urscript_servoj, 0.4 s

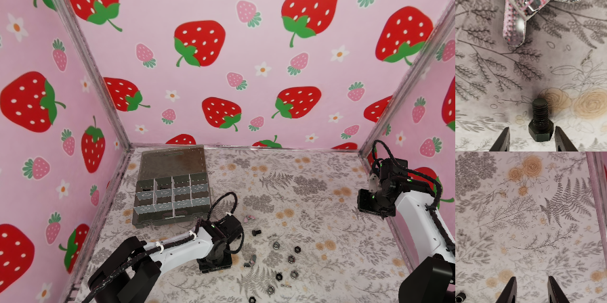R joints -13 94 81 -58 1 0, 357 -394 161, 32 -8 -95, -25 -97 0, 32. L joints -45 98 57 -48 2 -56, 197 99 25, -1 -4 -100, 19 -98 4, 44. Camera -55 53 890, 67 2 -75, 3 -100 0
servoj([-0.2317, 1.6394, 1.4144, -1.0144, 0.0094, 0.0023]) # right
rq_move(170) # right
servoj([-0.7830, 1.7191, 0.9929, -0.8326, 0.0354, -0.9756]) # left
rq_move(136) # left

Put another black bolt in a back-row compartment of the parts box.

rq_move(171) # right
servoj([-0.7938, 1.8065, 1.0491, -0.8227, 0.0091, -0.9726]) # left
